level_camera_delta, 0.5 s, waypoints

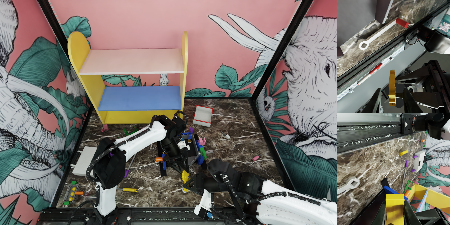R 77 722 206, -78 62 10, -61 -79 8, 22. L 62 709 269, 46 68 -57, 77 -62 -12, 30. Camera 878, 0 77 64, 100 0 0

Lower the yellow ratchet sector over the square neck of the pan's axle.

R501501500500500499478 L504509489497499500501
